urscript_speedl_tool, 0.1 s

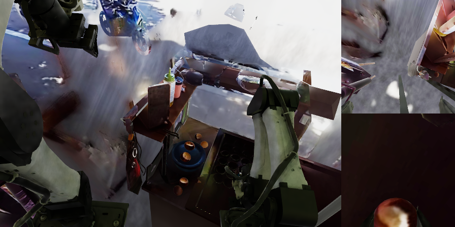R 267 787 311, -1 99 15, 100 0 3, 41. L -224 244 474, 5 88 47, 99 -1 -10, 92. Camera 548, 2 69 73, 100 -3 0

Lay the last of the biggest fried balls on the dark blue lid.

speedl(in_tool([0.009, 0.001, -0.071, 0.00, 0.00, 0.00]), a=5) # right
rq_move(144) # right
speedl(in_tool([0.000, 0.000, 0.000, 0.00, 0.00, 0.00]), a=5) # left
rq_move(0) # left
